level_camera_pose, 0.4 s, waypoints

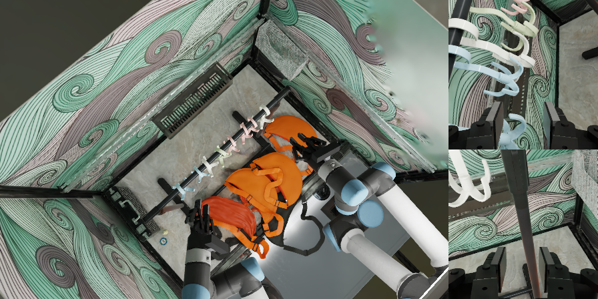R 268 1059 216, -46 53 71, 87 13 47, 29. L -77 1006 -27, 1 51 86, 54 72 -43, 34. Camera 1645, 0 99 17, 100 0 0
R567765304454553571587513547029 L481752243501551586554572457034

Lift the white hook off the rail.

R552750307434508575575502566029 L494722251537513592514597481034
